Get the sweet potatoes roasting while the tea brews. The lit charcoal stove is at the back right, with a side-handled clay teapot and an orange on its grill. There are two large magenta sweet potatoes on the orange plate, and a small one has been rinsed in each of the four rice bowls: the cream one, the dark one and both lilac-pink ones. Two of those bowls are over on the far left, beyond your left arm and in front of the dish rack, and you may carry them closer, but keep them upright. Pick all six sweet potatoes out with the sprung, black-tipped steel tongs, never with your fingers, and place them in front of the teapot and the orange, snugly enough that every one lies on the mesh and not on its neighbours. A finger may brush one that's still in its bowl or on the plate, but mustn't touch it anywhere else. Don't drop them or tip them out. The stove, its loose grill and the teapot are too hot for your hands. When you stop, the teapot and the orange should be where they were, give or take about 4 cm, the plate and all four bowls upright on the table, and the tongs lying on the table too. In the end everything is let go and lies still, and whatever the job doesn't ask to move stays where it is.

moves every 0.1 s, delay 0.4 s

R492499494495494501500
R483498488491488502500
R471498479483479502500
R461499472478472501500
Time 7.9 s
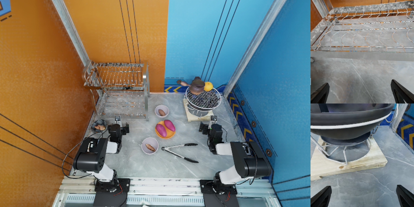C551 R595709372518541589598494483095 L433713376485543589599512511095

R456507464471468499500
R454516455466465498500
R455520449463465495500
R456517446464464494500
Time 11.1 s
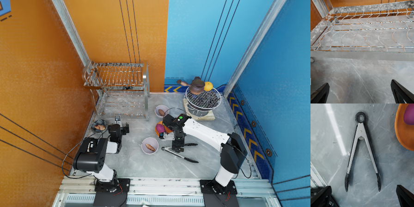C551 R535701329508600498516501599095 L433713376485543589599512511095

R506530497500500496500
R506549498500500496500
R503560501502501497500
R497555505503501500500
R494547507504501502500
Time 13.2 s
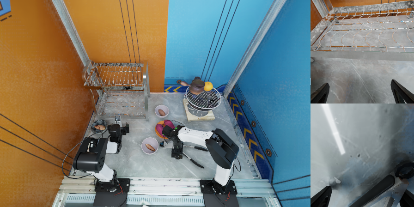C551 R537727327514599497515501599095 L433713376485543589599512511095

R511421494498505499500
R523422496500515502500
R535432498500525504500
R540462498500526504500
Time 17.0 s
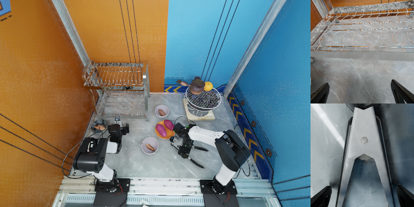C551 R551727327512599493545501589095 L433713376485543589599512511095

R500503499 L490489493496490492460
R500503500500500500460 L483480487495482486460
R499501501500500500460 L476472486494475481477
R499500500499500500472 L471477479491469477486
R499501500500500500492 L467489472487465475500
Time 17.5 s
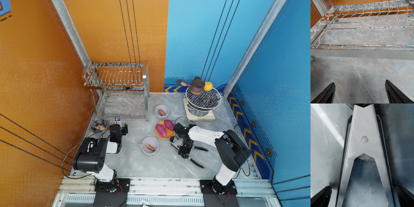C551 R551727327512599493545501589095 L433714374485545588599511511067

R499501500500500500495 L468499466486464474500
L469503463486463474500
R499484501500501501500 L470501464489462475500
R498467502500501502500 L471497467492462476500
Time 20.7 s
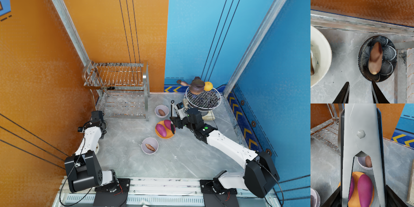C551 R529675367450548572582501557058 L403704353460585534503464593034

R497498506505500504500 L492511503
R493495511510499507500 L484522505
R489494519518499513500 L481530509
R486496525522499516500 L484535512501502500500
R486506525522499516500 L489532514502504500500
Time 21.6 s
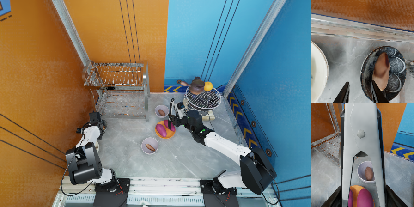C551 R526674372445529578582500557058 L396712355458585531499466594034

R501521501504499503500 L504507500500503499500
R501517500 L505507499500503499500
R502513499 L505507499499503498500
R502510499 L505508498499503498500
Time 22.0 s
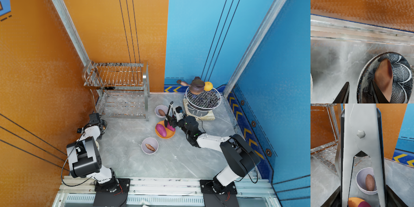C551 R523682376443514581582500557058 L394716358458584533500464593034

R502511499 L505507498499502498500
R502514499497499498500 L504506498
R502515499497499498500 L502503499
R502515499497499498500
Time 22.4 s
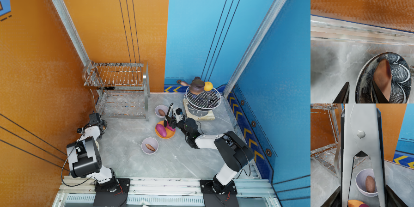C551 R523684377443509582582500557058 L394716358458584534501463593034

R502512500497500498500
R502506501
hold
hold
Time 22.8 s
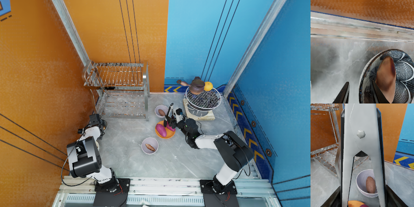C551 R523684376442509581582500558058 L395718358460585534502464593034

hold
hold
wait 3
R499498500
R499497500
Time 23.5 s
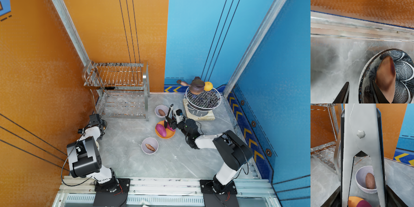C551 R523687376442511581582500558058 L395718358460585534502464593034

R499497500
R500497500
R500496500501500501481 L500500500500500500466
R499496500501500501481 L500500500500500500466
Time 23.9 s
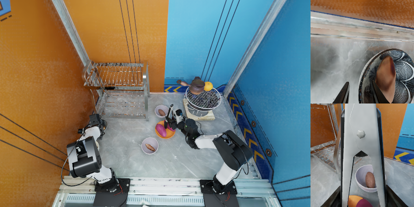C551 R523688376443512581582501558058 L395718358460585534502464593034

R499496500501500501488 L500500500500500500486
R500496500501500501489 L500500500500500500494
R500496500501500501489 L500500500500500500494
R499496500 L500499499500500500494
R499483500 L503484500500501500494
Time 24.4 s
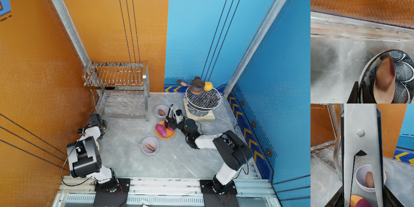C551 R523688376443513581582501558051 L395718358460585534502464593006

R499470500 L505469500
R504452502499502499490 L531465499499508500494
R508440504496505497490 L554462501500514501494
R528439512494515496490 L574463508504519502494
R548448521492525495490 L579468511506520502494
R563460528491533494490 L576476509506518502494
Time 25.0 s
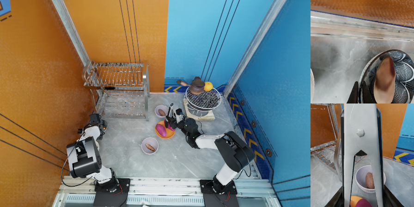C551 R523684376443513581582501558051 L396717356461587531502467594006

R569465531490536494490 L574481508506517502494
R570461530491537495490 L573485509507516501494
R571454528494537496490 L572485512509516500494
R575452528496539498490 L570489515510516500494
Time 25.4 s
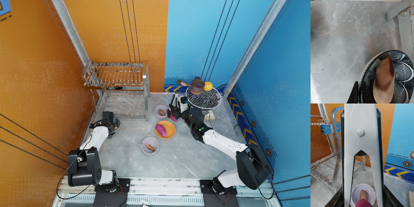C551 R530656380453508588588500547051 L421710357471588538526469591006

R577457530496540498490 L570493518510516500494
R576474534495541498490 L560495520510512499494
R574487535493541498490 L552491522511509498494
R559501531494532498490 L532483523512503497494
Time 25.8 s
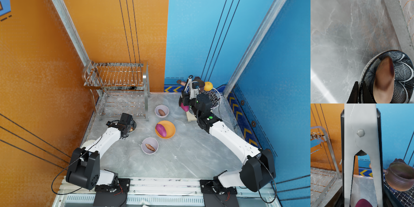C551 R549637390486510599599500514051 L447711356482588543548470582006

R546505526495525499490 L517481521510500497494
R527510514496515499490 L508481518509498498494
R514508507497509500490 L506480517509498498494
R507508503497504500490 L506480517509498498494
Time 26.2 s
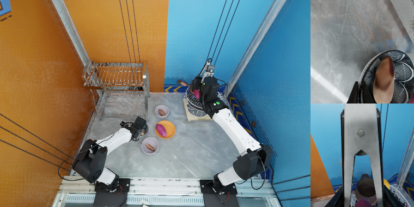C551 R571621400524508597597501476051 L464716355489589544563472572006

R505506503498503500490 L506480517509498498494
R503506503498502499490 L506480517509498498494
R503506503498502499490 L505482516508498498494
R503506503 L504487511507498498494
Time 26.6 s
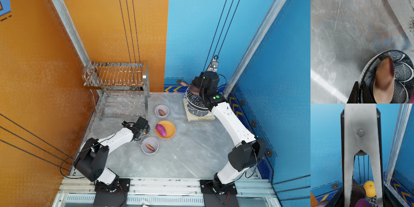C551 R579621405538509592592500461051 L466716356489589545564471571006

R502505503 L502492506504499499494
R502503502 L501496502
L501497501
L501497501
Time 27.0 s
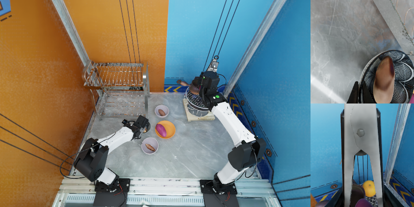C551 R580622405540510591592500460051 L467713359490586549562467571006

L501497500
L501497500
L501497501
L501498501
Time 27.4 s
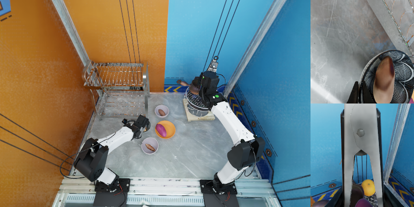C551 R580623405540511591591499459051 L467712360489585551562466571006

L501498500
hold
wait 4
R500514498 L500510500
R501528497 L500519500
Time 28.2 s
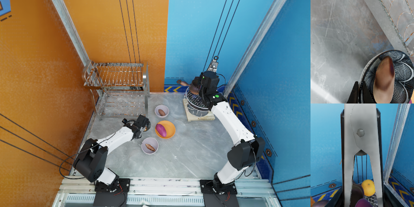C551 R580623405540511591591499459051 L468711360490585552562465570006

R501541497501501501490 L499523499
R501540496 L498528496
R501528495506501502490 L497525495497500502494
R501520494509500503490 L497521495497500502494
R501513494508500503490 L497516496497500501524
R500507493507500502490 L497515495497500502524
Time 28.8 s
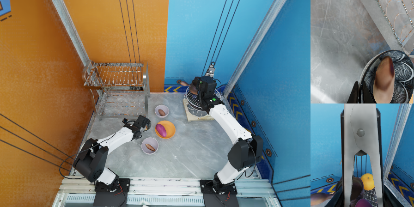C551 R580635406541515590591496459051 L468712361492584554561461569006

R500503494504500502490 L496516493496500502519
R500504494 L494518490494500503500
R499504494500499501514 L496507482493501503500
R499504495500499501506 L498493475494501503500
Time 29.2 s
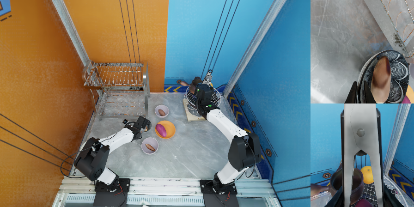C551 R581646406541513590591497459051 L469713362492583556561460569019

R499504495 L490477460493498504500
R499503495 L480462448492494505500
R499493495 L453470444491487507500
R499481495 L431485443489481508500
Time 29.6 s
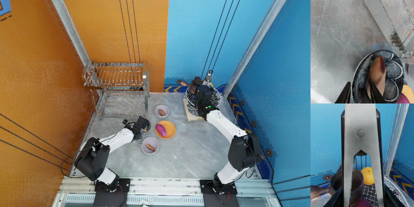C551 R581646406542511590591498458057 L469714361492583555561460569029

R499466496 L417501441486479509505
R498455497 L411511439484479510505
R485455486499493501500 L416510441484482508500
R473463476495487501500 L421508443485484506500
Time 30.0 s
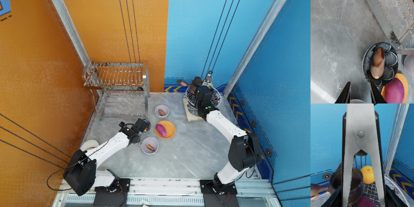C551 R581647405542512590591498458058 L465703350490583555557460572029

R456489461492478502500 L425507446486486505500
R440508453492472503500 L430508447485489502500
R434528448490469502500 L434509450486490500500
R433541449488469501500 L437509453487491498500
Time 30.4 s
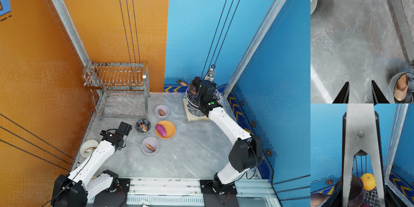C551 R580635404541510591591499459058 L438702338472585544538467587034

R435544450488469499500 L453509461489493496500
R436543449489470499500 L466508471492495496500
R437539448490470499500 L487507486495501495500
R437536447491470499500 L498506495497503495500
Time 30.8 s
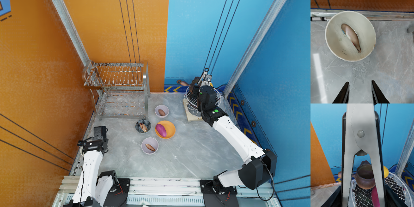C551 R564633389516516597599501484058 L409701323458586529513474596034

R438535447491471499500 L504504499499504496500
R438536446491471498500 L505503500500503496500
R439536445491471497500 L505502500500502497500
R439537445492471496500 L505502500500502497500
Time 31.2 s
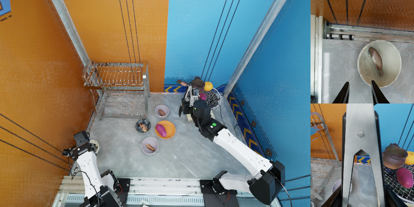C551 R544645373485526596599499516058 L396702314456588517500481598034

R440536444492471496485 L505502499500502497500
R440535444493470496485 L505502499500502497500
R441535446494471495492 L505502499500502497500
R441538448494472494500 L504501498
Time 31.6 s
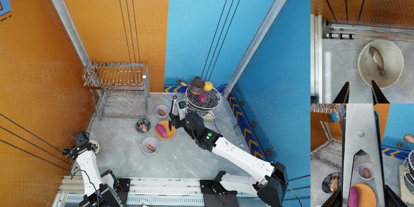C551 R524655356458533585590500544058 L396703314457588517501482598034

R452535458495477493500 L503501498
R463529468497482494500 L503501498
R479518482499489496500 L502501498
R488509491500494498500
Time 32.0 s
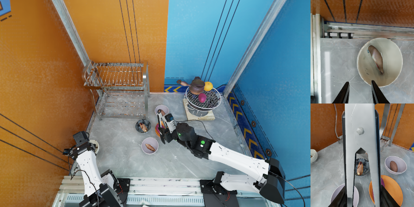C551 R506664339437540566573502568045 L397703314458589518502481598034

R493505495501496499500
R494505496501497499500
R494505496501497499500
R494506496500497499500
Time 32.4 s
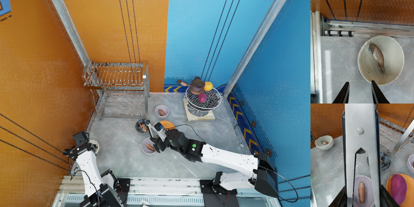C551 R496672331430546554561502579045 L398703314460590518502481598034

R495507496500497498500
R497506497
R499504498
hold
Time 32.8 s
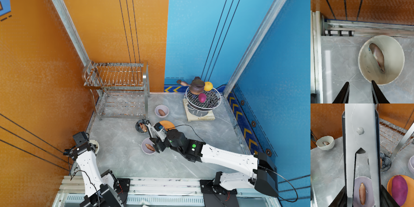C551 R495672330429546553560501580045 L398703314460590518502482598034

hold
hold
R497500503504501506500 L493511502
R492498506508501512500 L486523503
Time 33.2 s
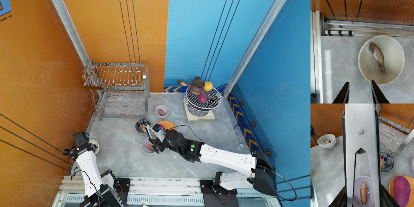C551 R494673329428546552559501581045 L398703314460590518502482598034

R487494509514500521500 L481532506
R481485513519500529500 L480533511501502501500
R480486513520501531500 L480527516503503503500
R482488512519501531500 L480522517505503504500
R489494509515501525500 L485512514505502504500
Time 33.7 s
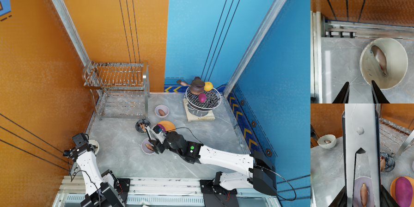C551 R494676329426542552558500581045 L396707313459590516501482598034

R495501506511501519500 L491506509504501503500
R499502504507502513500 L495501507503501502500
R500504504505502509500 L497501504
R501499504503502506500 L498501503
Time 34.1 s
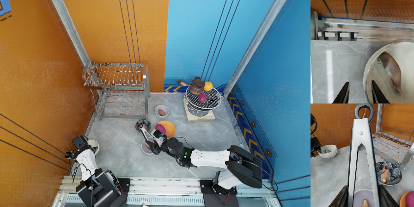C551 R488684332420520556557500582045 L392717314461591515501485599034

R501496503502502504500 L499502502
R501494503501501503500 L499502502
R501494503501501503500 L500502502
R501496503 L500502502
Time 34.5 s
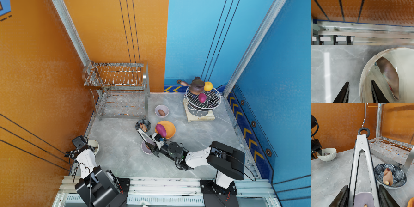C551 R487690333418510557557500582045 L390718315459590517502483598034

R501497503 L500502501
R501499503
R501501502
hold
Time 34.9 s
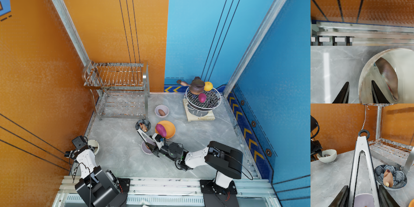C551 R487689333418508557557500582045 L390718316459590518502482598034

hold
R512489497499501498500 L500500500500500500466
R523476493498502497500 L500500500500500500466
R552497491489502484500 L500500500500500500485
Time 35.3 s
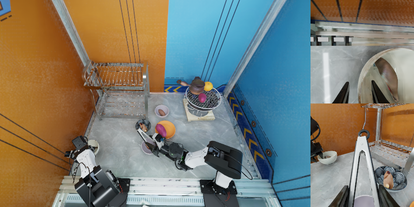C551 R487688333418506557557500582045 L390718316459590518502481598034

R574521493481503473500 L500499499499500500494
R589546495475502465500 L500499499499500500494
R593565492470501461500 L501499499499500500494
R591566486469499462500 L502485500
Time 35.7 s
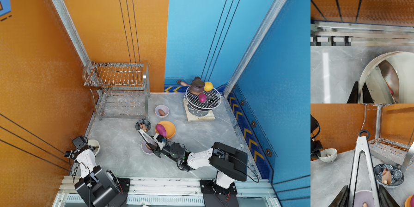C551 R491686331418509557557500582045 L390718316459590518503481598006

R589559481469497465500 L504471501499502500494
R586549481471496469500 L522469508499512500494
R582536483473495473500 L535468518502522501494
R576525490478496478500 L548477527503530502494
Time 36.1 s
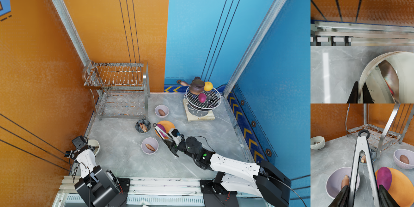C551 R518686334429534561565500576045 L390718316459590518503481598006

R570520495482497482500 L553485528503533501494
R546532498488497488500 L555491531504534501494
R525541500494497494500 L556493531505533501494
R505541495497495499500 L557495531505534501494
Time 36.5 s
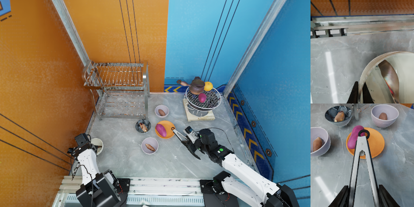C551 R548699337449566555572498570045 L398713318464591521516484597006

R499537494498496502500 L558496532505533500494
R497525497500497503500 L556495532505532500494
R495520498500497503500 L555495533506531499494
R495512496499497503500 L544493530507525499494
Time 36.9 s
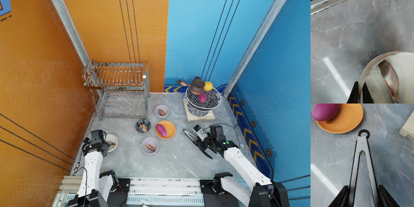C551 R565710339461579548575497566045 L417712326475591533553484583006

R496507494498497502500 L536489528508519498494
R496501494498497502540 L521487524508511498494
R496500493498497502540 L513485520508505498494
R496501492497498502531 L508483519509502497494
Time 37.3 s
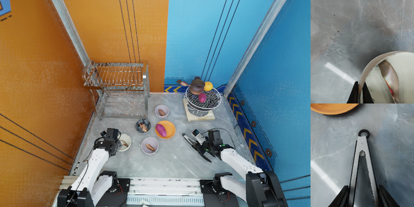C551 R566720337462580545574498567045 L435715331488592536580487559006

R496501491497498502511 L507482519509501497494
R497501490496498502506 L507482518509501497494
R497502490496498502500 L507482518509501498494
R497503489490498496500 L507482518509501498494
